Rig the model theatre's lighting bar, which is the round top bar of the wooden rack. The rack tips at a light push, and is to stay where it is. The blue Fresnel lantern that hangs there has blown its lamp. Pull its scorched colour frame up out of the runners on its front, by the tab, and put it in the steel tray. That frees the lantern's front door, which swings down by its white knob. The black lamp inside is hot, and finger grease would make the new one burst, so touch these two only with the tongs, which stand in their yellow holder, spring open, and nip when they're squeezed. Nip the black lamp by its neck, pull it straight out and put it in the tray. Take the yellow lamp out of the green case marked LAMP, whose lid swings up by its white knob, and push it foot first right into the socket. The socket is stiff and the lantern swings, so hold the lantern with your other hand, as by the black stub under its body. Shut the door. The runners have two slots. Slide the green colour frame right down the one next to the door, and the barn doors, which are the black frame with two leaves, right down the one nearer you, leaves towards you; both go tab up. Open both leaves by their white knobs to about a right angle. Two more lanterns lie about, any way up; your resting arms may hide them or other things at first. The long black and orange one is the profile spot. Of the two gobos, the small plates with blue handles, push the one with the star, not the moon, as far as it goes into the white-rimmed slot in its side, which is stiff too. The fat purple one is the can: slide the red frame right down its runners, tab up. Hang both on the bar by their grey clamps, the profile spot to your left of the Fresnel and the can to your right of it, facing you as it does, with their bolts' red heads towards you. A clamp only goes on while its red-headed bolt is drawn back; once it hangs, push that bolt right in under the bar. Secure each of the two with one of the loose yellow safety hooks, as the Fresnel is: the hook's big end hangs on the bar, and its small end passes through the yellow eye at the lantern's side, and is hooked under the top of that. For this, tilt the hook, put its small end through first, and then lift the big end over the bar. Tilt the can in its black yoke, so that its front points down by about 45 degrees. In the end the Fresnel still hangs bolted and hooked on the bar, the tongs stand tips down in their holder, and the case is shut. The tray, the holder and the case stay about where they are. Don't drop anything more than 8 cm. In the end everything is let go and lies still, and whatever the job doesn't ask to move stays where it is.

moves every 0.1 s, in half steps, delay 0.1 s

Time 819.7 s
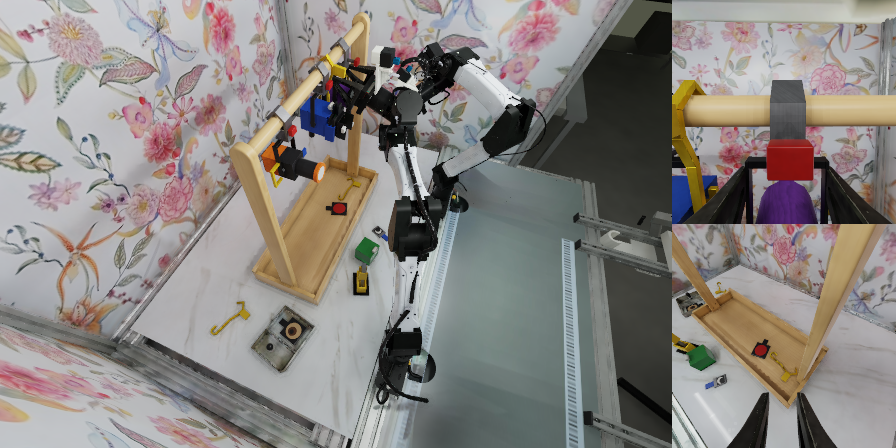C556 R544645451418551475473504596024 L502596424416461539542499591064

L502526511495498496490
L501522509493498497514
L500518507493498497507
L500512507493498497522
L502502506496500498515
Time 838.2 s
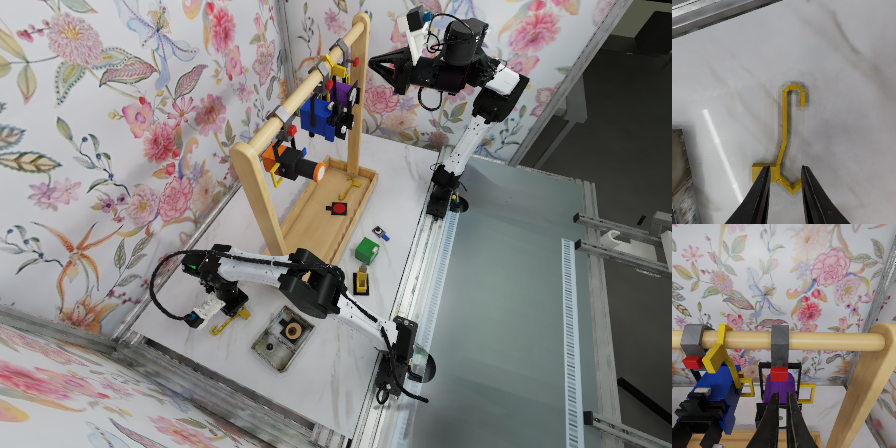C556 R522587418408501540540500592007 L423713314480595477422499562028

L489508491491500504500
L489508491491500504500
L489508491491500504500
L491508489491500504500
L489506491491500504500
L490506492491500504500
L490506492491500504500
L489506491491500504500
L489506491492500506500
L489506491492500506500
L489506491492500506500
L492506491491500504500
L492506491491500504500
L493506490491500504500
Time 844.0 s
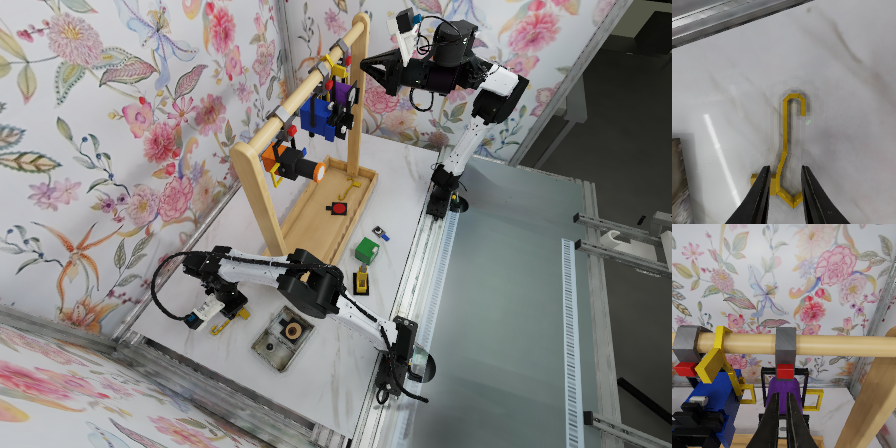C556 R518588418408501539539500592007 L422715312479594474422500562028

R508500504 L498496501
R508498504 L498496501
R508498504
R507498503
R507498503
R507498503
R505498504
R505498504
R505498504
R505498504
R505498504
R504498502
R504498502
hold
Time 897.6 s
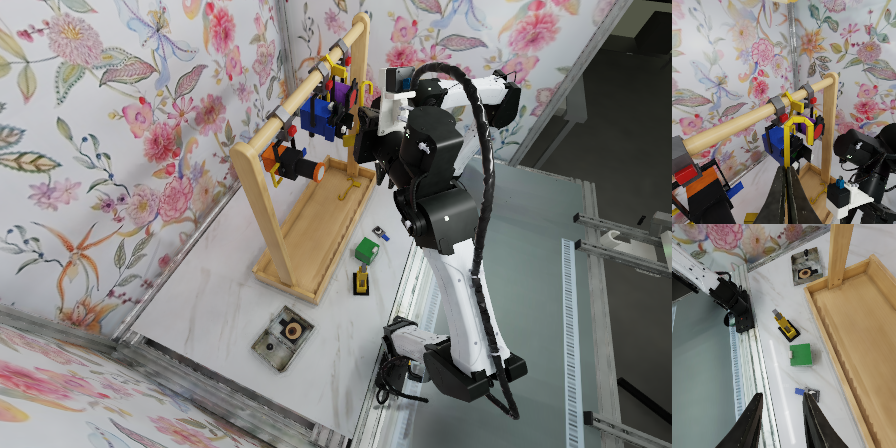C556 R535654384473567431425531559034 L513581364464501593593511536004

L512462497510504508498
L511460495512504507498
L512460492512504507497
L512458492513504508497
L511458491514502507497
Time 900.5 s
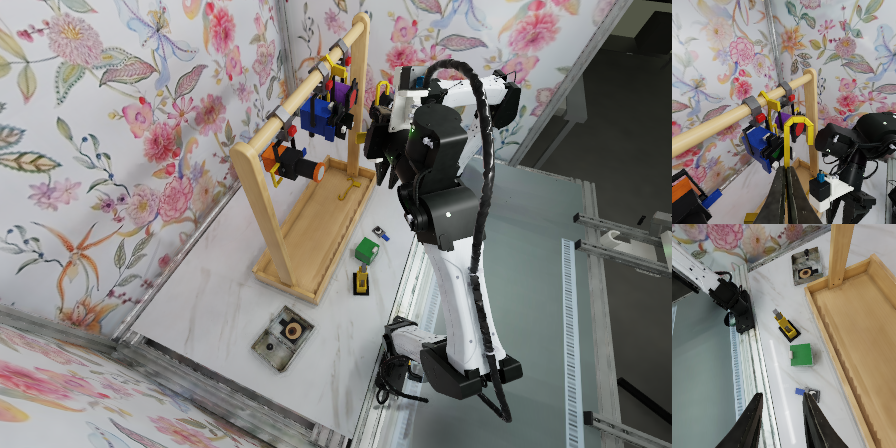C556 R535654384473567431425531559034 L521584368476505597596515523004

L569510528493530514497
L571516527493530514498
L572524529490530514497
L568524527490530514497
L567528525491528516497
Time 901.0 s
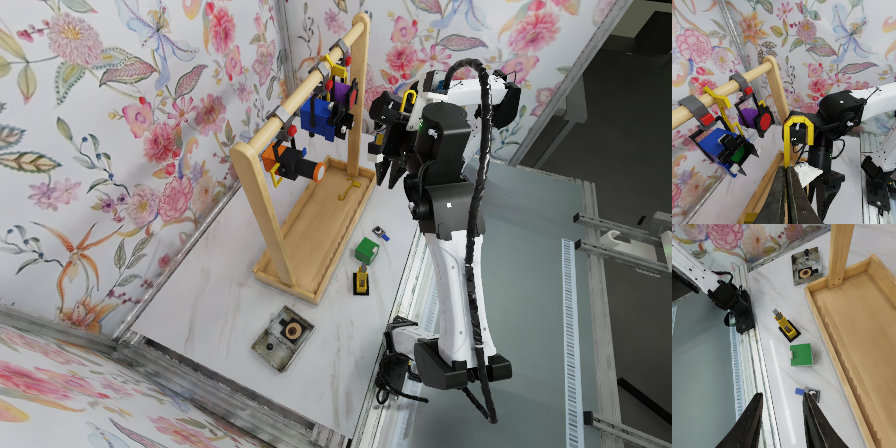C556 R535654384473567431425531559034 L534591374494514599598521503004

L566534523489528517498
L565532522491528518497
L564532520491528518497
L564538520492528520497
L564540520491528518498
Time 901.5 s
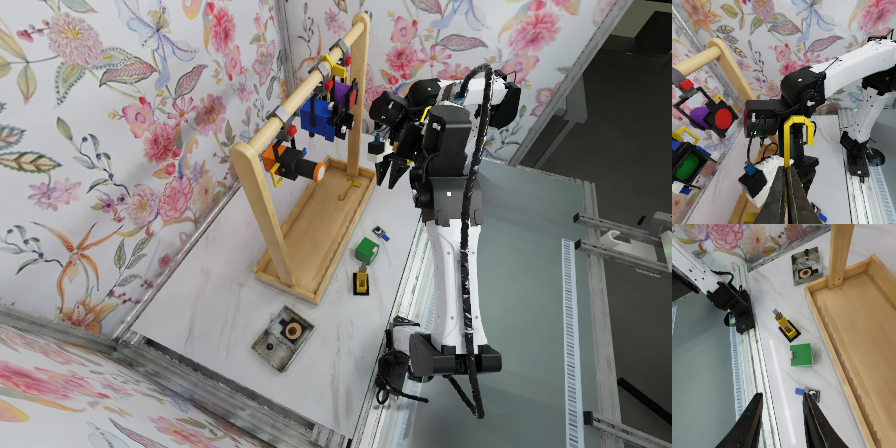C556 R535654384473567431425531559034 L546603378509527596594529483004

L563544518492526520497
L562544517492526520498
L559544513493526522497
L555542511493526522497
L557544510493526522497
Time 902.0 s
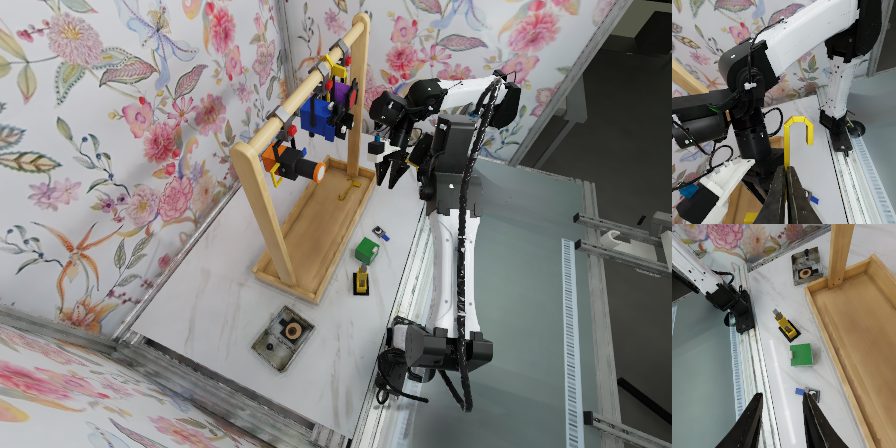C556 R535654384473567431425531559034 L558617380521542589586535463004

L555544507494526521497
L555548507496526522498
L552550506495526525497
L539528508501520519497
L527530516504516524497
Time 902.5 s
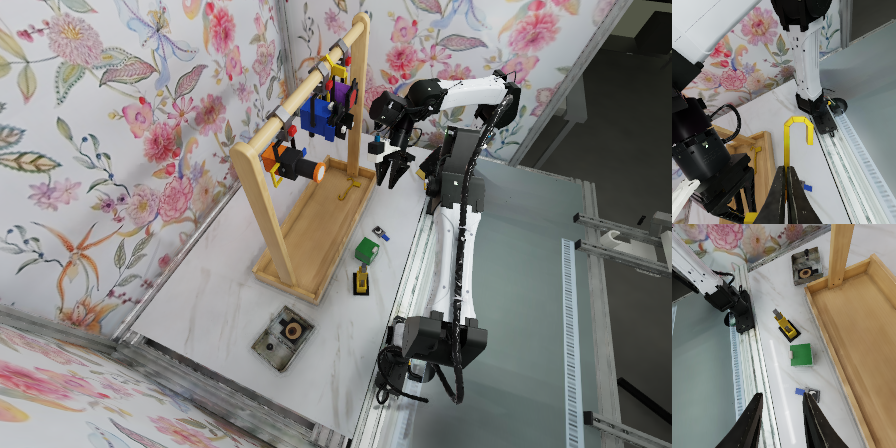C556 R535654384473567431425531559034 L569632380529556578572541444004

L521538520506514530498
L523552523505516540497
L523558530508518545497
L514532529511514534497
L509528528513514534497
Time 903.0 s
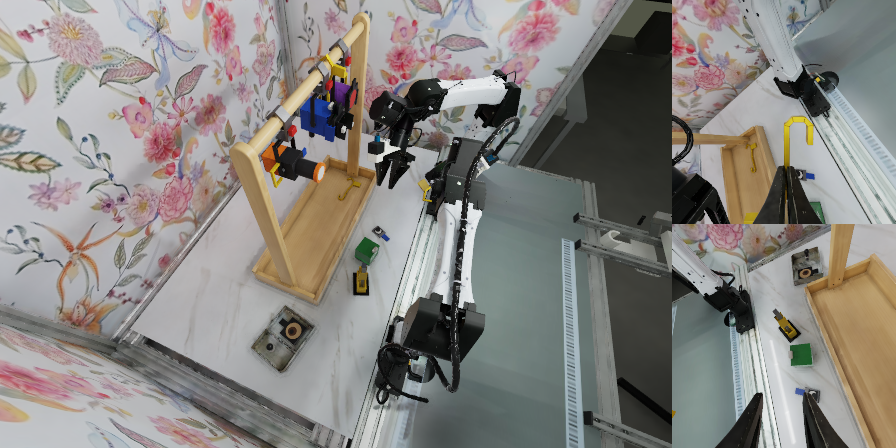C556 R535654384473567431425531559034 L572646380525566571557549434004

L507528529516516538497
L504542528514518546497
L499550527512518550497
L487546531513514552497
L478540529514514553497
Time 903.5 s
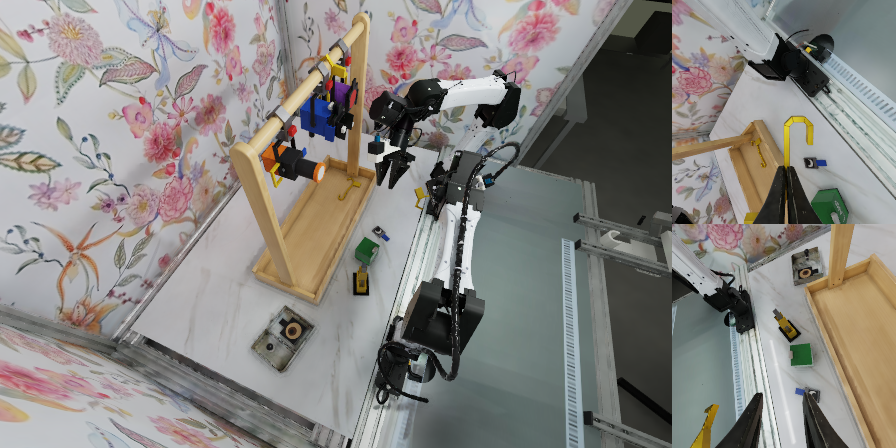C556 R535654384473567431425531559034 L571662381512574566531560427004

L470532530517512554498
L464530529515510555498
L456526527515508555498
L452522525513508556498
L445518522512506554498
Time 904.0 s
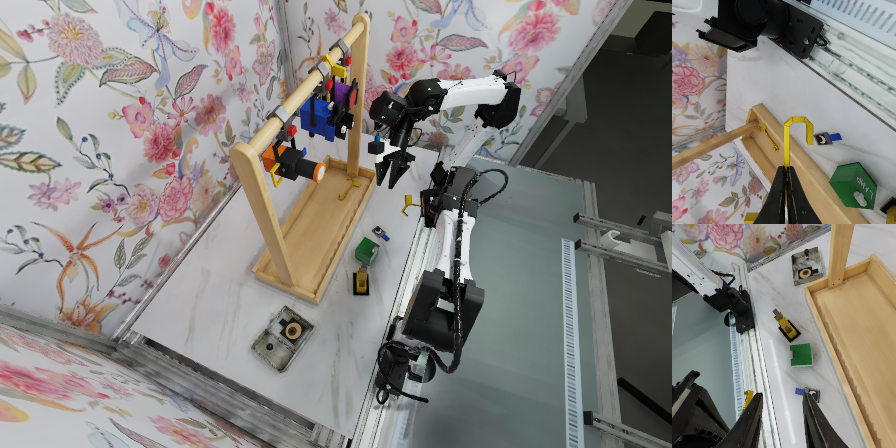C556 R535654384473567431425531559034 L564673381494576565506566425003

L440514521511504555498
L431508519511500555498
L425504517511498555498
L425498514510494551498
L428492512509494547498
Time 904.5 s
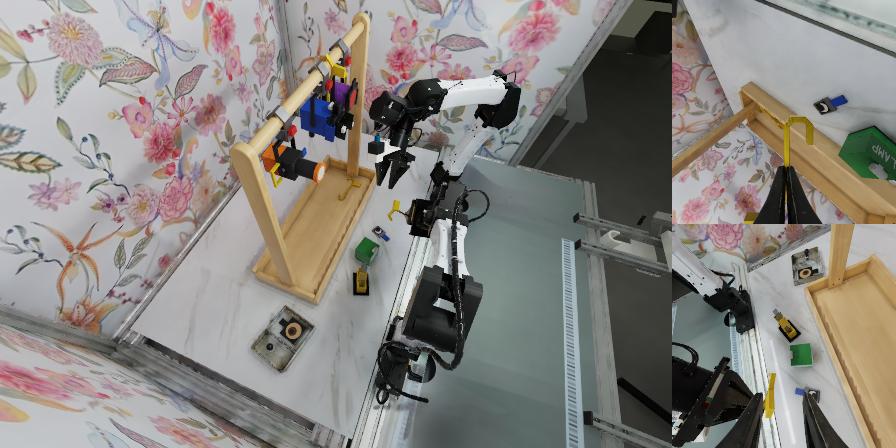C556 R535654384473567431425531559034 L553682379472571564481561423004

L441478513511494538498
L450470512512492533498
L456452510521490524498
L461442507527488518498
L469440508527488511498
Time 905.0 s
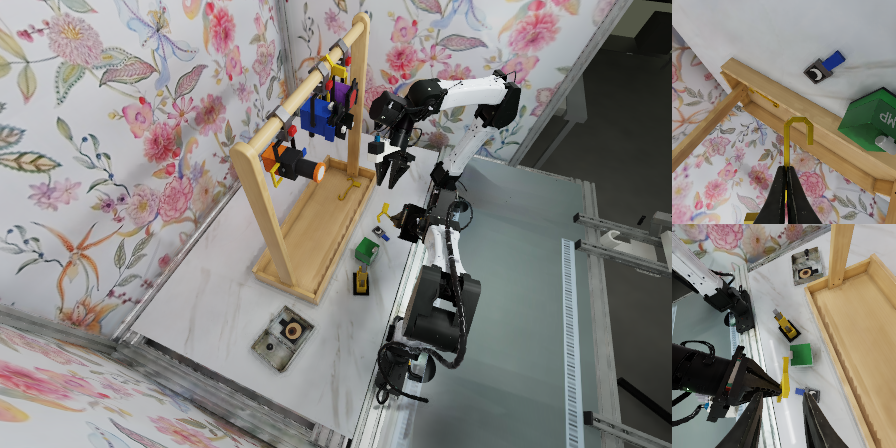C556 R535654384473567431425531559034 L542684377455563563470555422004

L477434513526488507498
L484438516525488505498
L484440516524490503498
L487440516524490503497
L492440520523492502497
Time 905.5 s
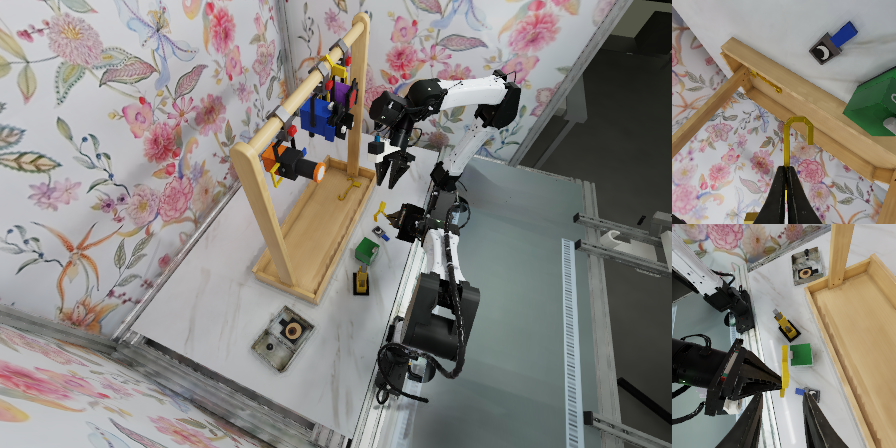C556 R535654384473567431425531559034 L540680377450558564471559424004

L495442525520492501497
L500440529519494499498
L501440531519494499497
L499452524516494499497
L498464518513494501497
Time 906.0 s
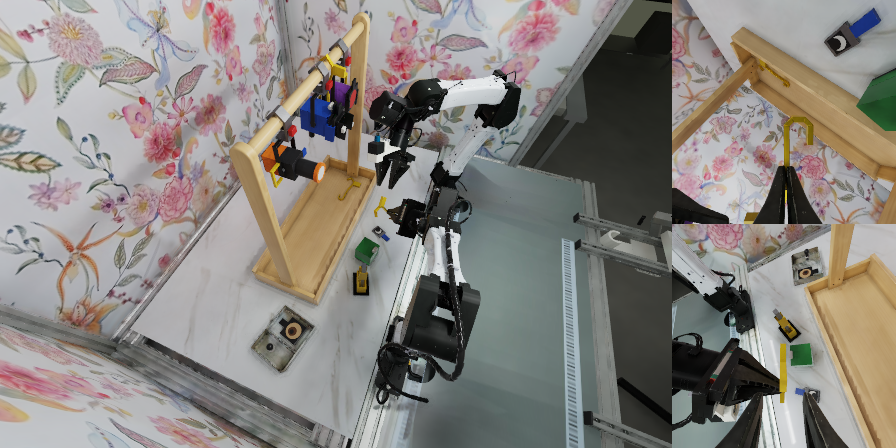C556 R535654384473567431425531559034 L540675379449555566471562427004

L498470516512496499497
L498468516512496499497
L498468516512496499497
L498468516512496499497
L498468516512496499497
L498468516512496499497
L498472516512496499497
L498480511510496501497
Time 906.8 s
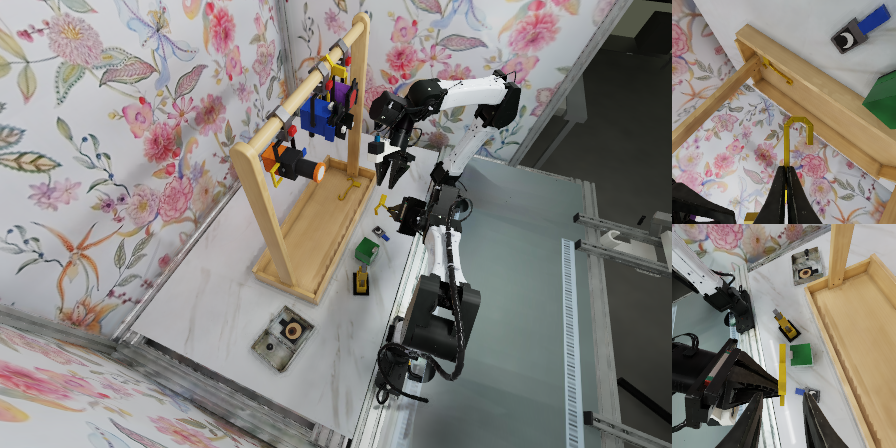C556 R535654384473567431425531559034 L540673380449554567472563428004

L498490508506496501497
L499494506
L500494507
L501492504
L501492504
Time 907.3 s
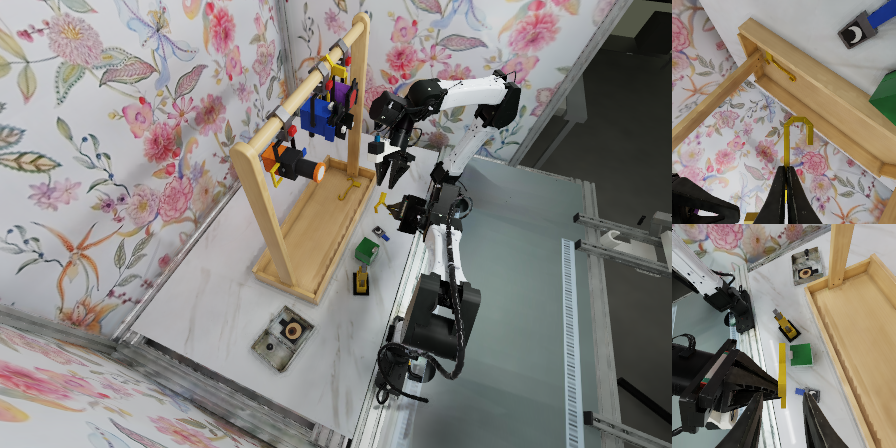C556 R535654384473567431425531559034 L539672380447552567472564428004

L501494504
L501494504
L501494504
L501494504
L501494504
L502494506
L501494504
L502496503
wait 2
R497510492498500501500
R497518485498500504500
R496516486
R494508487496502508500
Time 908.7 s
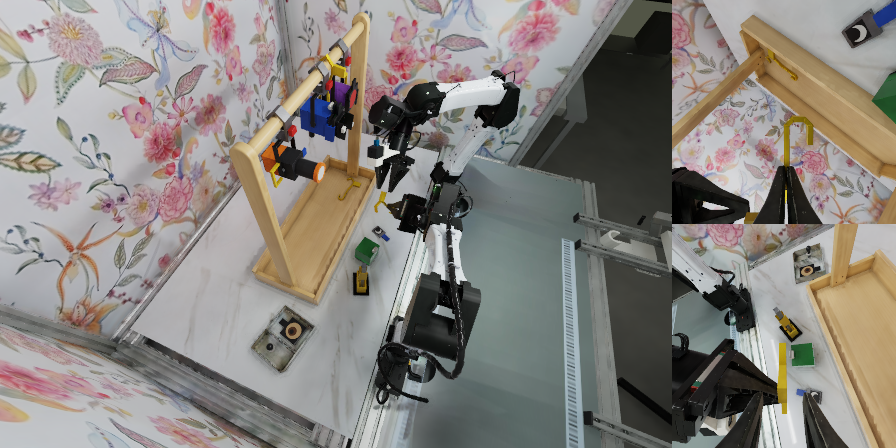C556 R535657383475567431425532558034 L539672380447552567473565429004

R491500489495504511500
R491502489495504511500
R491498489497504509500
R488496489498504508500
R489496491498504508500
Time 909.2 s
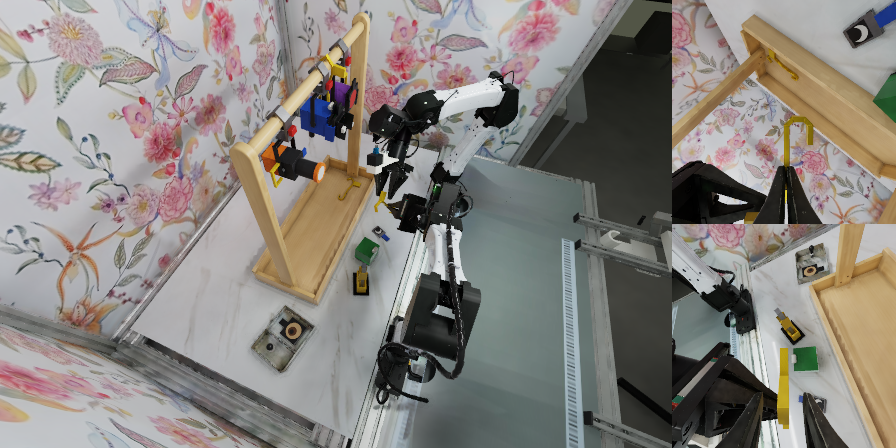C556 R534661380474565429424533557034 L539672380447552567473565429004

R488498493500504507500
R489500498502504506500
R491496501502504506500
R491496504502504506500
R492498506503504505500
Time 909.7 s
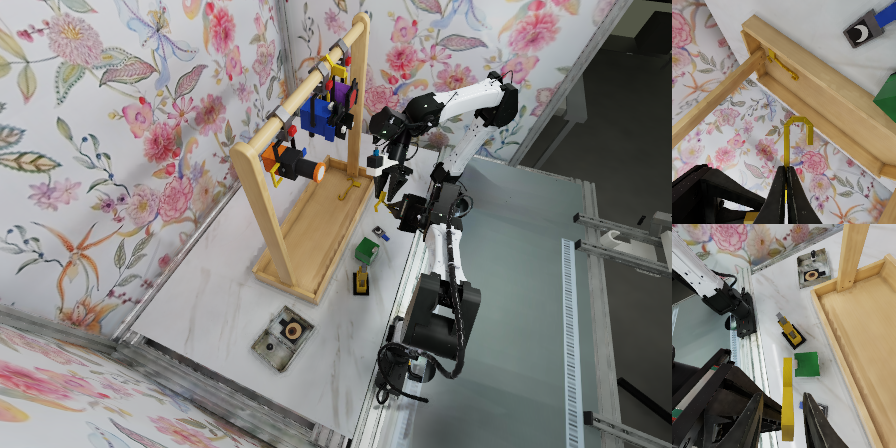C556 R534661378474564428424532556034 L539672381447552567473565429004

R493498504503504505500
R494498506502504503500
R494498506502504503500
R494498506502504503500
R494498506502504503500
R494498506
R494498506502504503500
R495498503
R495498503
R498498504
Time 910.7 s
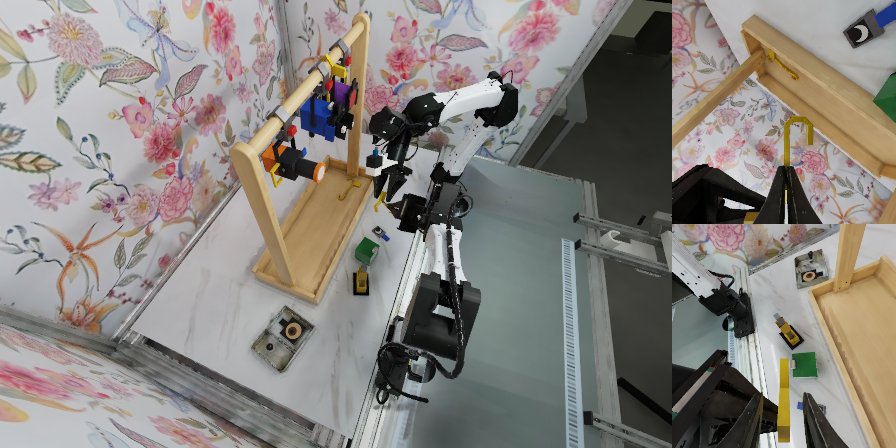C556 R533661378472565429424531558034 L539672381447552567473565429004

hold
hold
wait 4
R500498500501500502466
R500498500501500502466
R500500500500500500487
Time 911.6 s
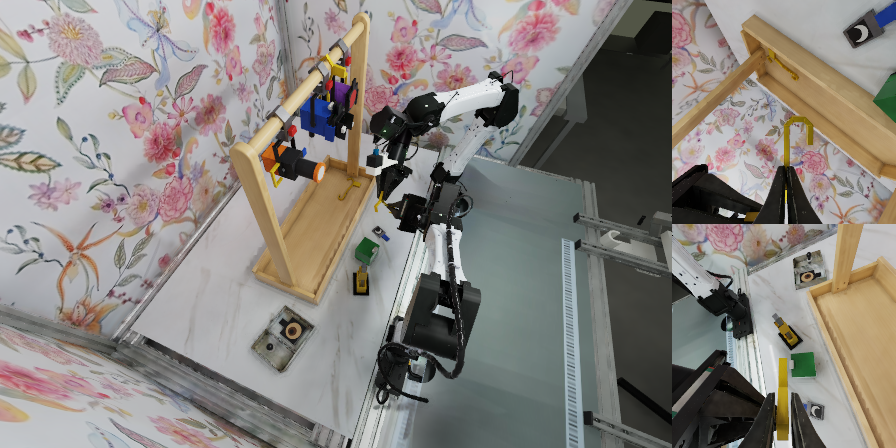C556 R533661379471564429424530558007 L539672381447552567473565429004

R500500500500500500494
R500500500500500500494
R500500500500500500494
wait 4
L500500500500500500524
L500500500500500500524
L500500500500500500517
hold
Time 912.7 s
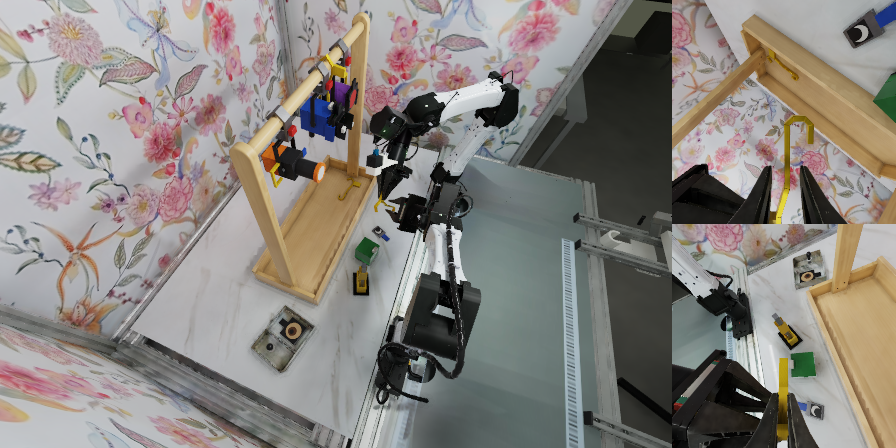C556 R533661379471565429424530558007 L539672381447552568473565429026

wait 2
L506492491
L512488482
L511486481
L513486477
L509484474
L507482474
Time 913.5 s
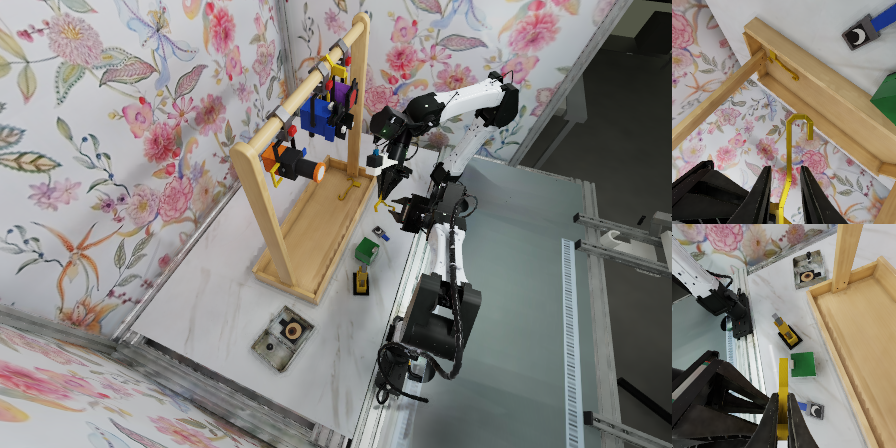C556 R533661379471565429424530558007 L542670379447552568473565429026

L507484474
L505486475
L508486476
L504488478
L502490482
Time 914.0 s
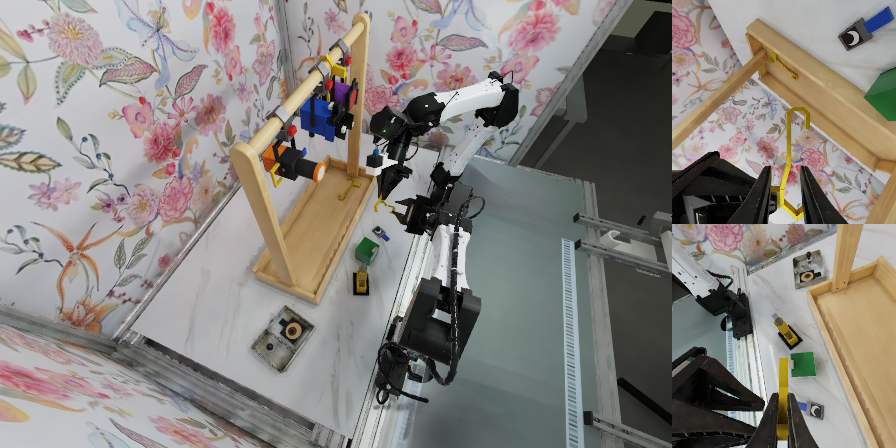C556 R533661379471565429424530558007 L544668377447551568473565429026

L497492485
L498492487
L498492489
L499492488
L499492488
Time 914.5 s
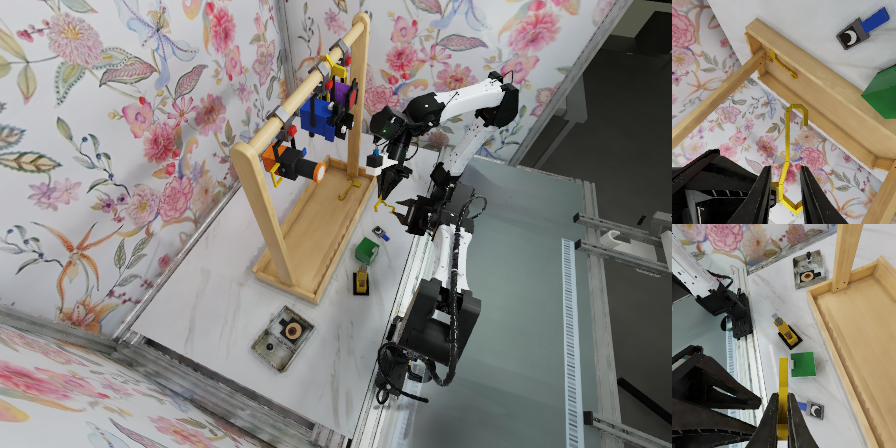C556 R533661379471565429424530558007 L543668376447552567473565429026

L498492489
L499492491
L499492491
L499492491
L499492491
L498494489
L499494491
L500498493
L501502494
L502502496
L501502497
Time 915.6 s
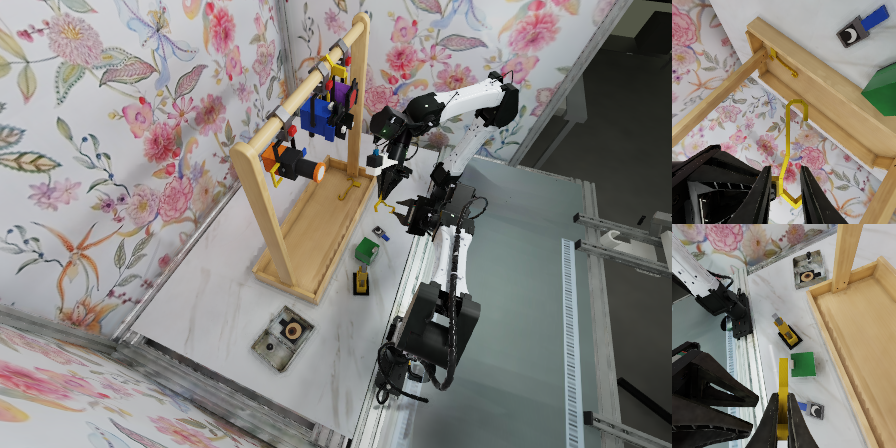C556 R533661379471565429424530558007 L543667375447552567473565429026

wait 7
R500494507503508508494
R502488513503514515494
R503482522505524526494
R502478528507530532494
R496476529504536535494
R488472532503540537494
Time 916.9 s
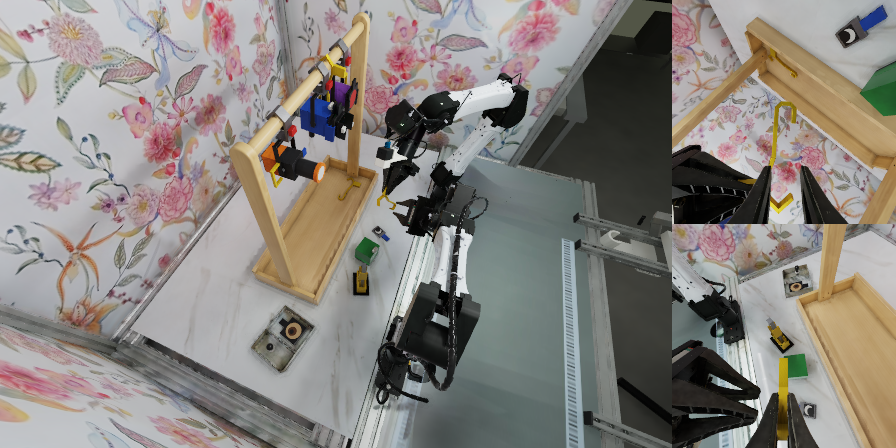C556 R536656382454560434427517566007 L543667375447552567473565429026

R487468531499540539494
R483462528496540541494
R485456524491536544494
R486450522488534547494
R488440515483532550494
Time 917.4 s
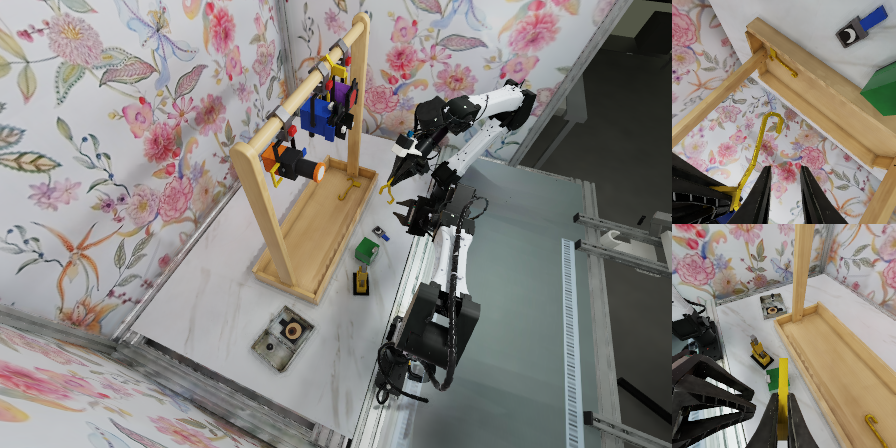C556 R539651385433545442436503577007 L543667375447551567473565429026

R491432511481530551494
R492424506478526553494
R493416504476524554494
R496410505476524554494
R501406504479524555494
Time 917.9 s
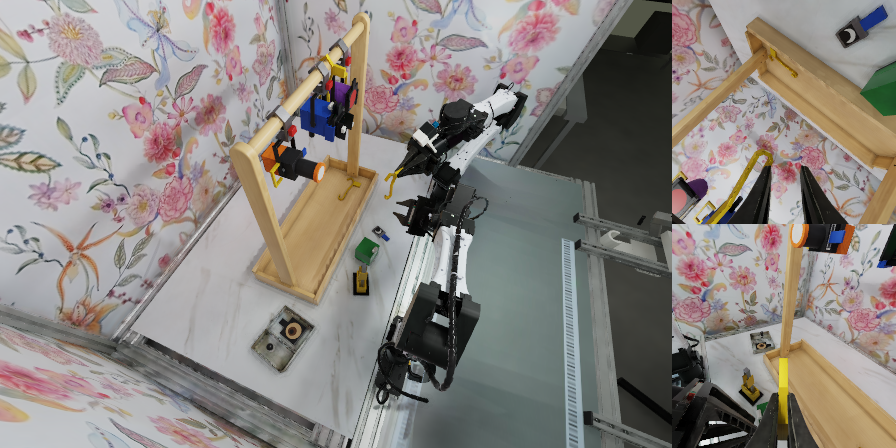C556 R542639383418512444443493582007 L543667375447551567473565429026

R501394512480528557494
R499388520480530557494
R494386535482538553494
R491388544483544550494
R488398554486548543494
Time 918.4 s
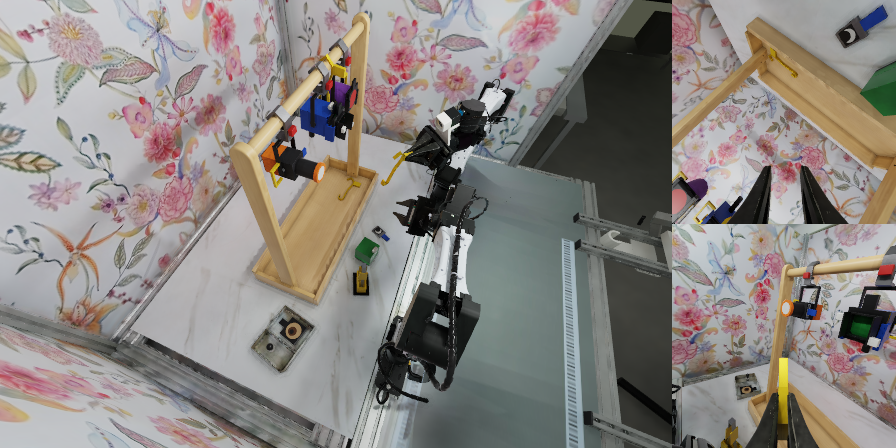C556 R544621383413479455457486589007 L543667375447551567473565429026

R486404562487552538494
R488410575487556531494
R491412583483558526494
R495414593483558521494
R496420599481558518494
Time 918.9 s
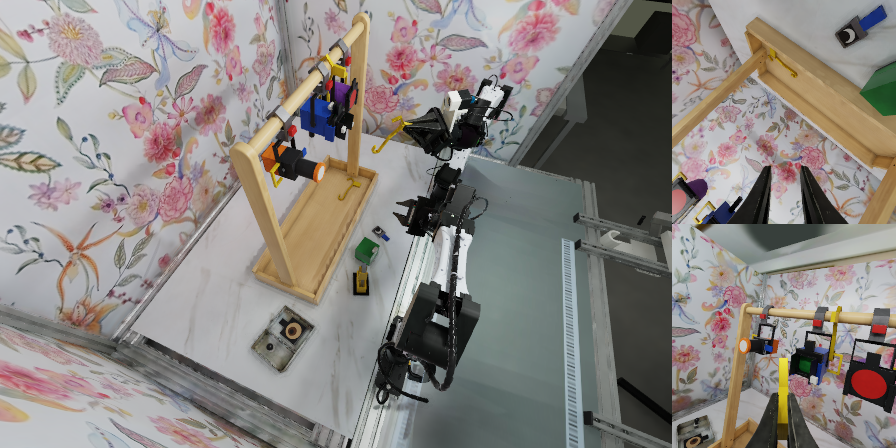C556 R542606394410459483488487598007 L543667375447552567473565429026

R498432605481558511494
R498442605481560508494
R500454601481556503494
R503464594483552499494
R495476583486544497494
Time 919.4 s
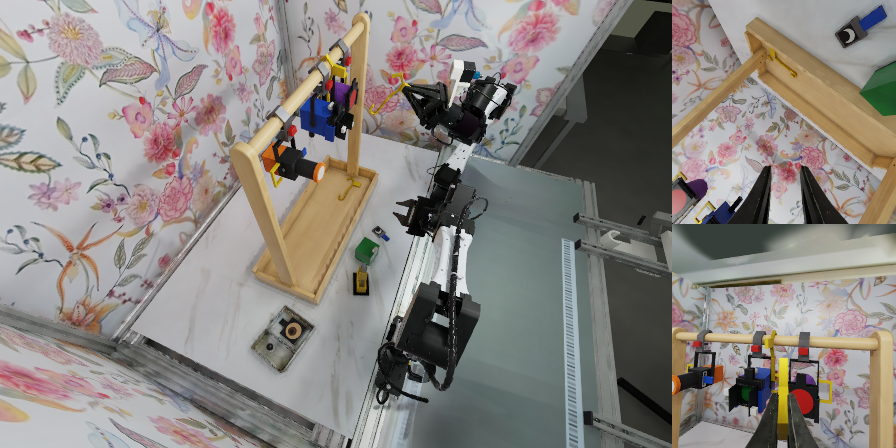C556 R542595411414453517520499598007 L543667375447552567473565429026

R487482574488538496494
R472490555492526496494
R460496537496516493494
R463504513500506493494
R458508499502498492494
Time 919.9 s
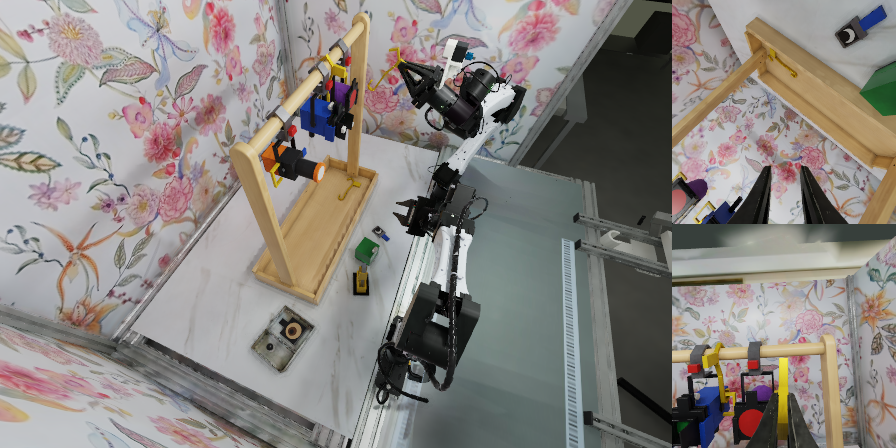C556 R540591424420454538539508592007 L543667375447552567473565429026

R457508490504494492494
R456506491506494494494
R460506491506494494494
R463506488506494494494
R466504489506494494494
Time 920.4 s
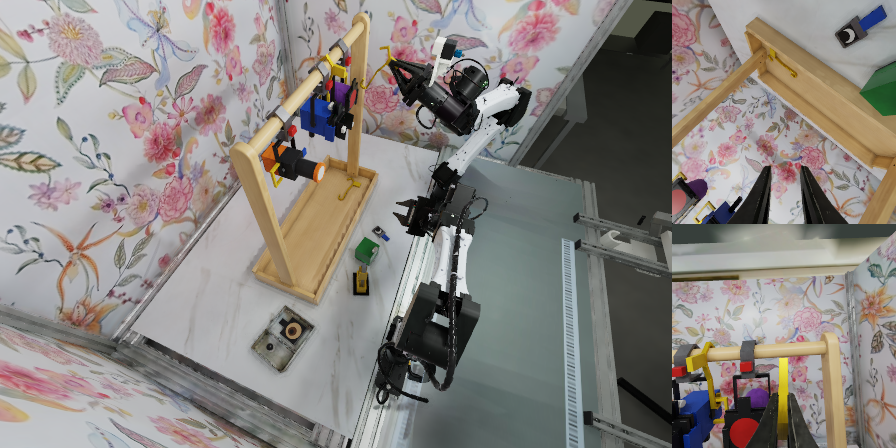C556 R535591426420455539540508591007 L543667375447552567473565429026

R468502492504496495494
R469502494504496495494
R476502492504496495494
R480502492502496496494
R484502491
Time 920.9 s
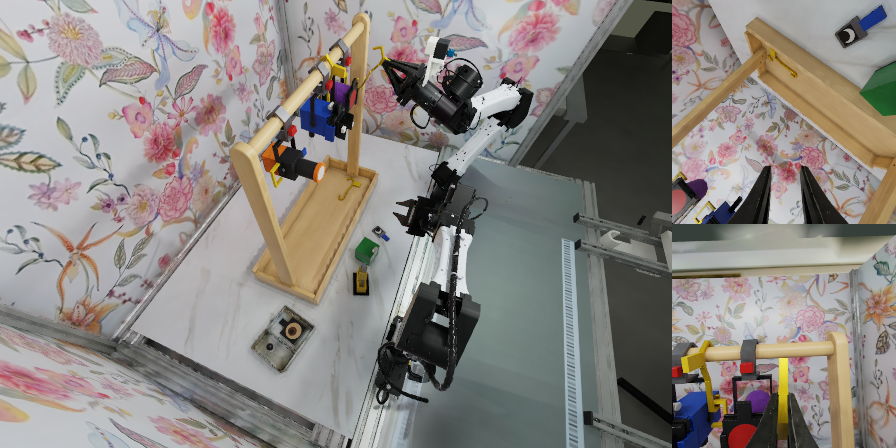C556 R532591426419455537539506592007 L543667375447552567473565429026

R487502492
R488502493
R488502493
R488502493
R488502493
R489502495
R489502495
R491502494
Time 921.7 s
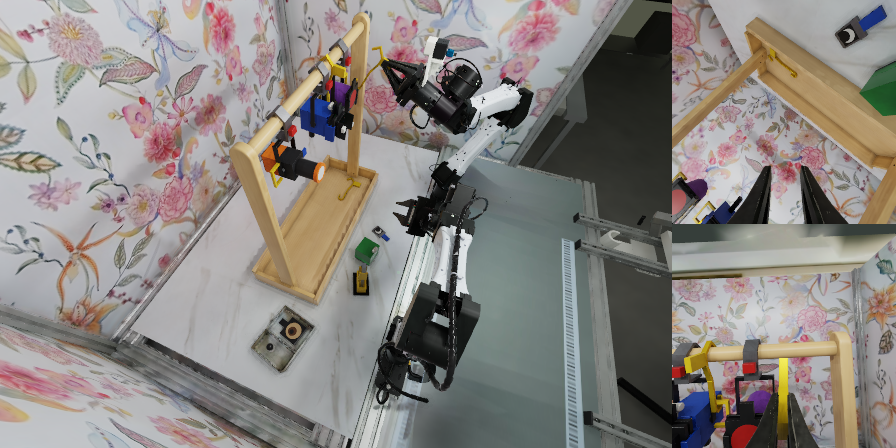C556 R531591426418455537538507592007 L543667375447552567473565429026

R492502496
R492502496
R493502497
R493502497
R493502497
R493502497
R493502497
R495500496
R495500496
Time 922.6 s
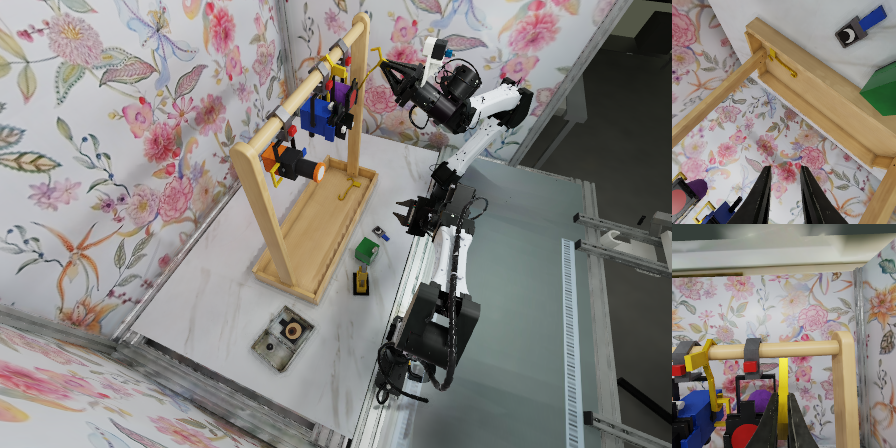C556 R530592426418456536538506592007 L543667375447552567473565429026

hold
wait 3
R496500501502500499494
R489500502
R483502504502502496494
R481502503
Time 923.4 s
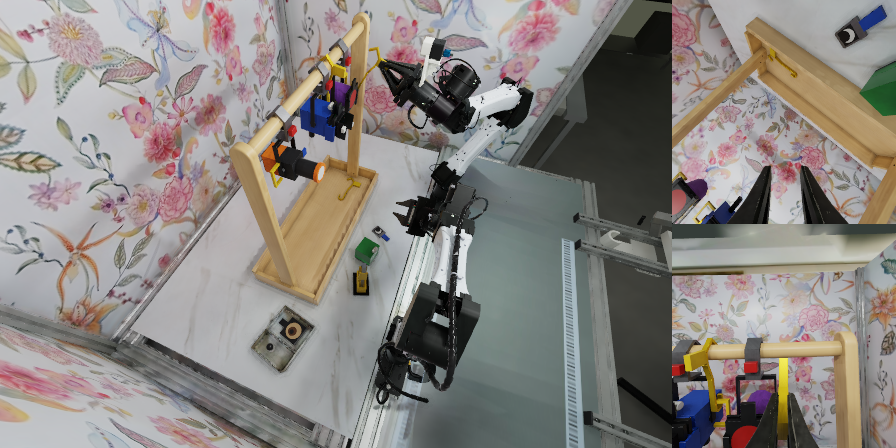C556 R529591426418456537539504592007 L543667375447552567473565429026

R486504500
R487502502502500496494
R488502503
R491500504
R494502502
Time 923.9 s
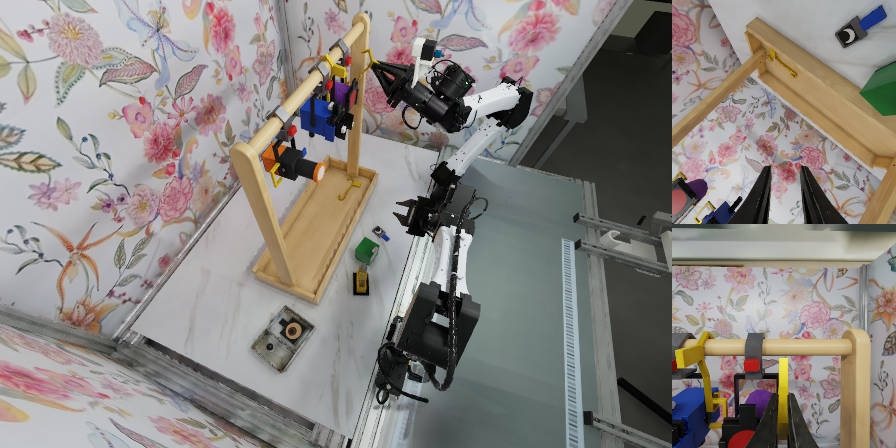C556 R525593426416459536539501592007 L543667375447552567473565429026

hold
hold
hold
R502498503
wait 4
R507494503
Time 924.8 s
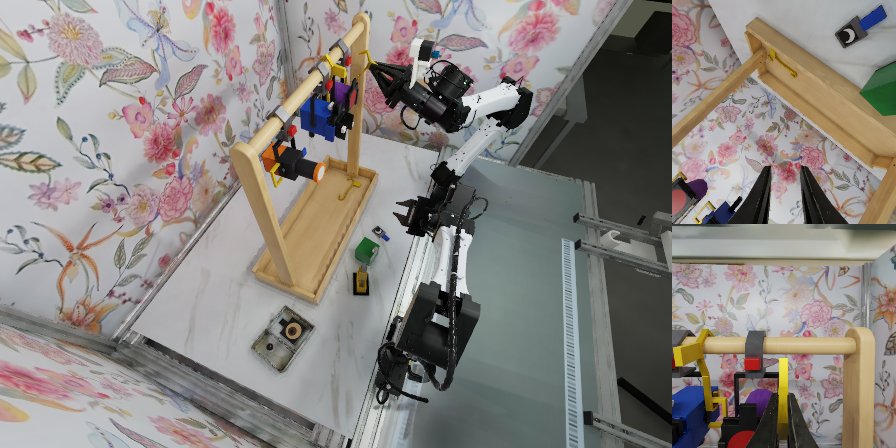C556 R524593426416459536539501592007 L543667375447552567473565429026

R511492505
R511492505
R508494504
R504498502
hold
hold
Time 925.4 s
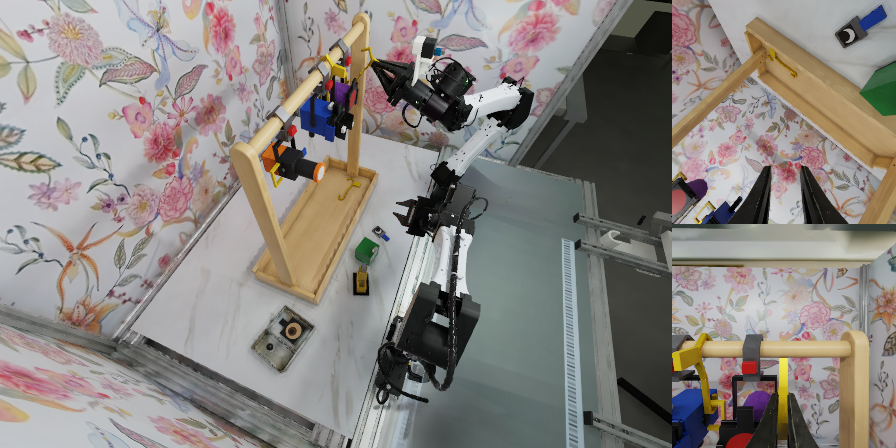C556 R525592427417458536539502592007 L543667375447552567473565429026

hold
R497500502498500501494
R493500504
R489500505
R485500503
R484500501
R484500501
R483500499
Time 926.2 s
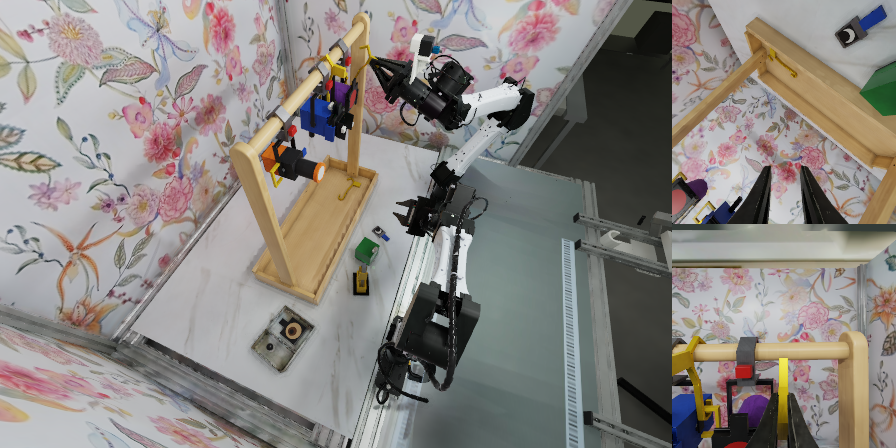C556 R524591428417458537540503592007 L543667375447552567473565429026

R484500501
R484498501501498502494
R484500501
R483500499
R486496500502498503494
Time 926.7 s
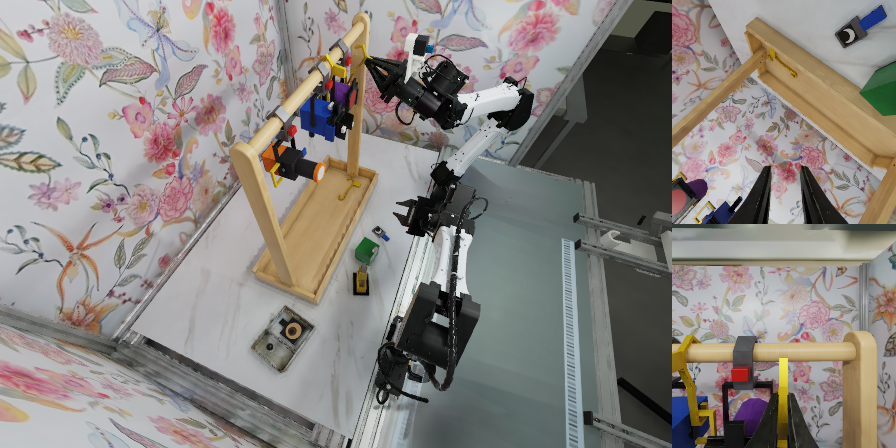C556 R521591429417458537540502592007 L543667375447552567473565429026

R490494499
R494494499
R499494498
R500494500
R500494500
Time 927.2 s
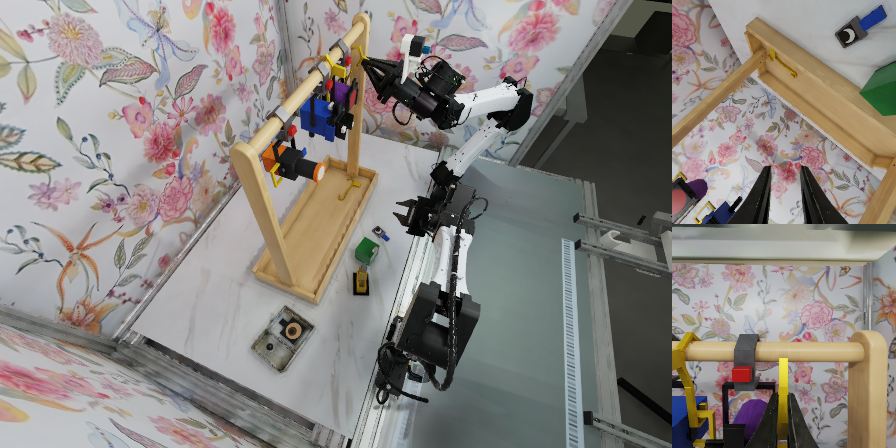C556 R519592429417458536539501592007 L543667375447552567473565429026

R501494502
R500494500
R501494502
R503494501
R502494499
R500494500
R503494501
R502494499
R500494500
R501494502
R502494499
R502494499
R500494500
R501494502
R503494501
R502494499
R502494499
R501494502
R501494502
R502494499
R503488501
R504482499498500501494
R504480499497500499494
R500484500497500495494
R496492501497500488494
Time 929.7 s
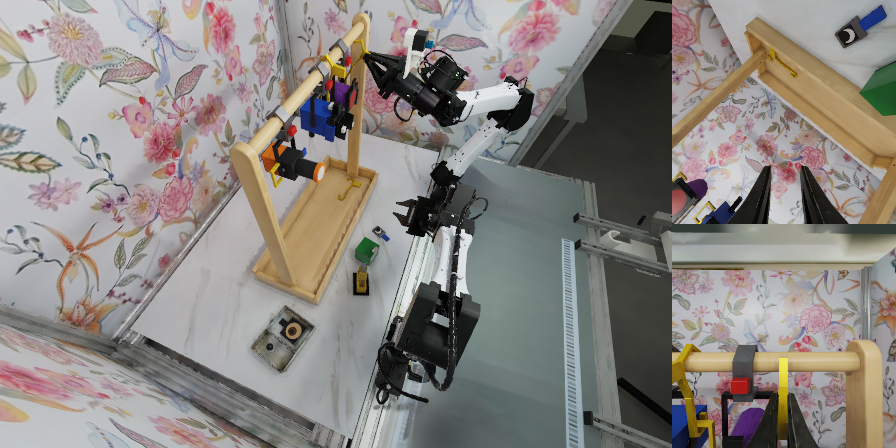C556 R521588430417457536538502592007 L543667375447552567473565429026

R489498502496500483494
R487502502494502480494
R485508503493502478494
R482510502492502477494
R486508504493504478494
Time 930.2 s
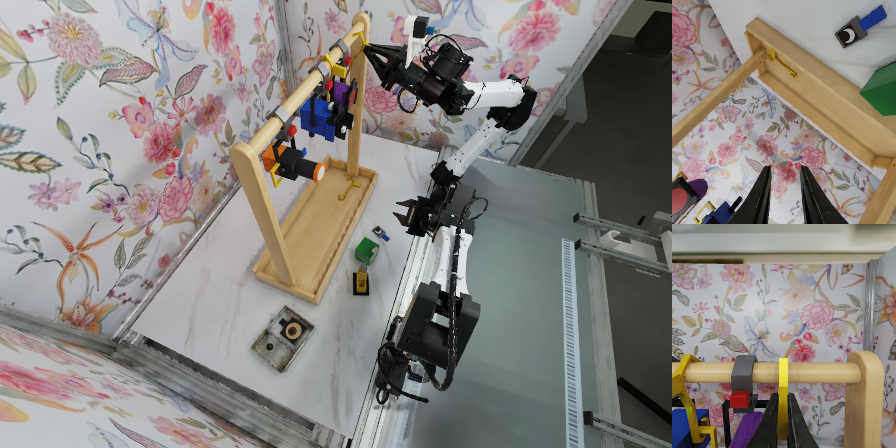C556 R520584430414464536538502593007 L543667375447552567473565429026

R486508504491504479494
R486508504491504479494
R488506503491502479494
R489506505491502479494
R489506505491502479494
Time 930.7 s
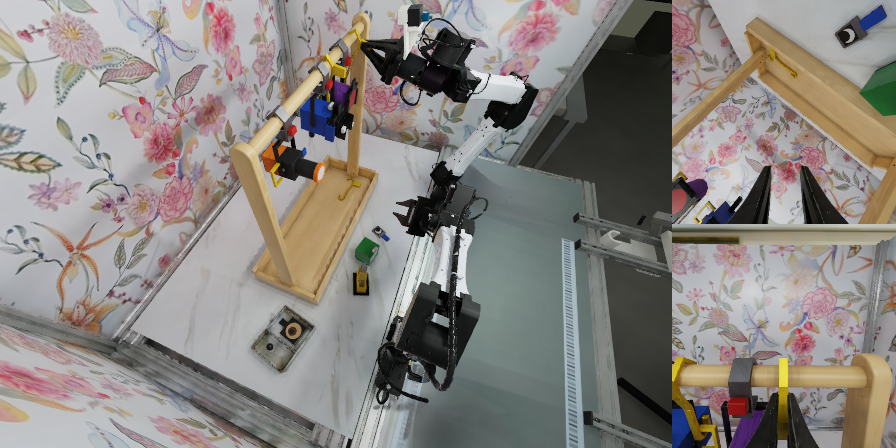C556 R518583431410475537538501592007 L543667375447552567473565429026

R487506506492504481494
R487506506492504481494
R487508506491502482494
R487510509491504482494
R487512509491504482494
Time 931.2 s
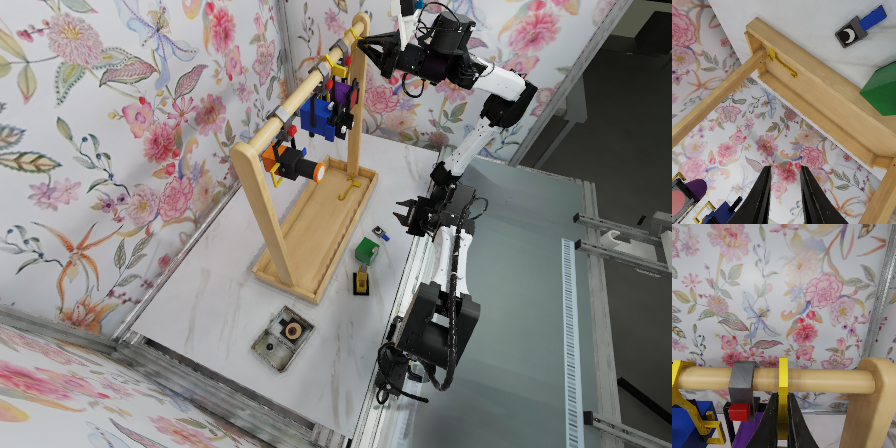C556 R516581431408488538538502593007 L543667375447552567473565429026

R486518507493502483494
R487524506493502483494
R491524504497502488494
R490520499497502492494
R490516499
